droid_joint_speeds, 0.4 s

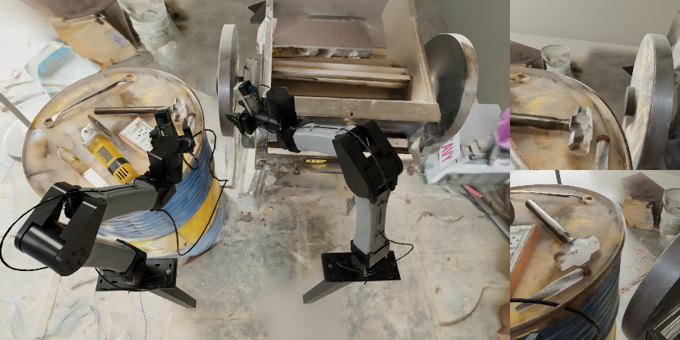R joints 31 115 69 27 -20 -6, 450 33 156, 58 76 -30, 80 -61 -1, 64. L joints -29 81 26 45 -32 -9, 379 207 182, 99 8 -15, 9 -99 7, 63. Camera -157 6 880, 48 -3 -88, -4 -100 2

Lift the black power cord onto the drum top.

[-0.02, -0.13, -0.14, -0.03, -0.02, -0.02, 0.20, -0.07, -0.20, -0.03, -0.23, -0.07, -0.03, 0.20]
